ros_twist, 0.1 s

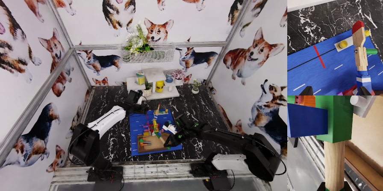R 126 -64 95, -17 71 -68, 40 -59 -71, 17. L 348 68 171, 47 -46 -76, -35 -88 32, 55. Camera -145 74 863, 66 -1 -75, -3 -100 -2

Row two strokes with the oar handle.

right_twist: {linear: {x: 0.018, y: -0.024, z: 0.002}, angular: {x: -0.03, y: 0.02, z: 0.31}}
right_gripper: {position: 0.014}
left_twist: {linear: {x: 0.000, y: 0.000, z: 0.000}, angular: {x: 0.00, y: 0.00, z: 0.00}}
left_gripper: {position: 0.054}
